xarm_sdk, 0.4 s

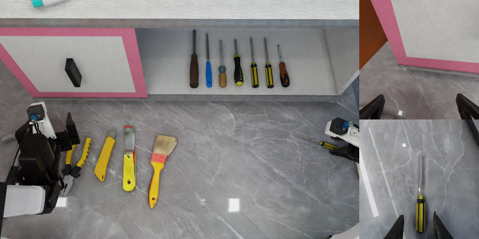R 310 -425 34, 27 50 -82, 93 -35 9, 39. L 361 339 84, 92 22 -34, 20 -98 -7, 96. Camera -1 -9 879, 42 1 -91, 0 -100 -1
right.set_servo_cartesian([309.8, -424.5, 34.3, 173.8, -34.0, 72.7])
right.set_gripper_position(350)
left.set_servo_cartesian([361.2, 339.2, 84.0, -167.6, -69.7, 0.1])
left.set_gripper_position(850)

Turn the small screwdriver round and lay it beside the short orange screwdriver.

right.set_servo_cartesian([317.7, -418.4, 24.4, 170.0, -38.5, 75.5])
right.set_gripper_position(359)
left.set_servo_cartesian([361.3, 339.3, 84.2, -167.4, -69.7, -0.1])
